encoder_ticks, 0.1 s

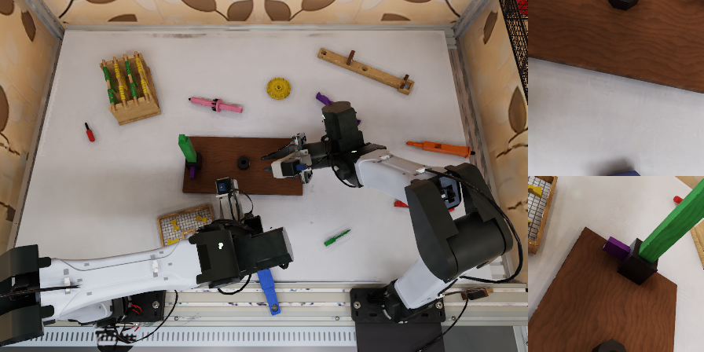R joints 22 104 49 10 -62 -74, 296 -25 110, -3 94 -33, 84 21 50, 22. L joints -76 90 61 -49 -33 -83, 167 30 120, 58 -4 -82, 15 -98 15, 21. Camera 7 -18 856, 33 0 -94, 0 -100 0
2300,3232,2604,2159,1340,1203,22,1188,3071,2746,1490,1668,1100,21

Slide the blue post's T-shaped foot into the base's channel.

2300,3232,2604,2159,1340,1203,22,1162,3135,2819,1355,1773,1016,21
